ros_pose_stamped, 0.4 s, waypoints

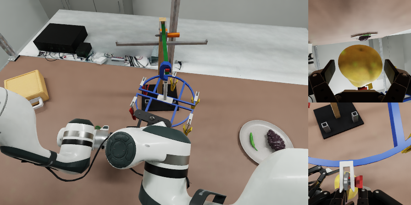R 398 29 209, 44 -11 -89, -24 -97 0, 20. L 406 50 128, 17 -94 -30, 98 13 13, 88. Camera 147 -15 839, 56 9 -82, 15 -99 0
right_pose: {position: {x: 0.3981, y: 0.0288, z: 0.2087}, orientation: {x: 0.965, y: -0.120, z: 0.231, w: 0.029}}
right_gripper: {position: 0.0197}
left_pose: {position: {x: 0.4056, y: 0.0502, z: 0.1279}, orientation: {x: 0.558, y: 0.581, z: -0.349, w: 0.478}}
left_gripper: {position: 0.0880}

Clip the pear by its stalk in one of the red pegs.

right_pose: {position: {x: 0.3984, y: 0.0292, z: 0.2080}, orientation: {x: 0.966, y: -0.117, z: 0.230, w: 0.030}}
right_gripper: {position: 0.0002}
left_pose: {position: {x: 0.4059, y: 0.1362, z: 0.1584}, orientation: {x: 0.599, y: 0.534, z: -0.326, w: 0.500}}
left_gripper: {position: 0.0482}
